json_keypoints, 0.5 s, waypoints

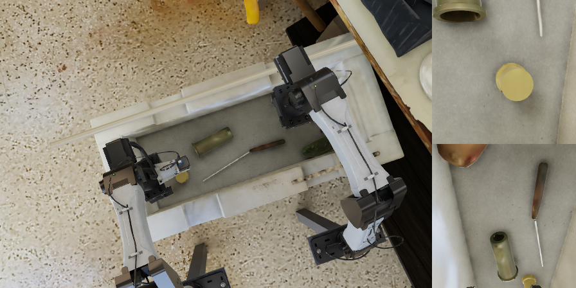R 392 -146 337, -3 17 -98, -100 2 3, 37. L 337 196 235, -8 -32 -94, -99 -8 11, 69. Camera 321 51 1313, 5 -2 -100, -33 -95 0
{"right": {"points": [395.5, -167.1, 455.6, 420.6, -146.9, 336.6, 364.1, -145.9, 338.2]}, "left": {"points": [345.9, 235.0, 348.6, 292.4, 192.7, 240.2, 381.1, 199.8, 230.6]}}

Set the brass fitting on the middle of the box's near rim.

{"right": {"points": [398.1, -172.8, 460.4, 424.3, -152.4, 341.6, 367.5, -151.4, 342.8]}, "left": {"points": [333.5, 237.8, 355.6, 281.3, 192.8, 247.6, 370.1, 200.9, 238.5]}}
